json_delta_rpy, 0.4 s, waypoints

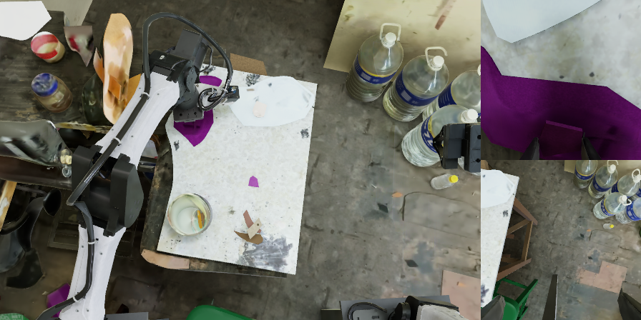R 273 -354 330, 48 -2 -88, -1 -100 1, 92. L 505 103 43, 19 -5 -98, -98 -6 -19, 33. Camera 51 3 915, 34 -1 -94, -5 -100 -1

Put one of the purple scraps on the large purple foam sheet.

{"right": {"position": {"x": 0.1, "y": 0.1, "z": 0.2}}, "left": {"position": {"x": -1.2, "y": 3.3, "z": 0.3}, "rotation": {"roll": 0.8, "pitch": -0.4, "yaw": 0.1}, "grip": 0.32}}
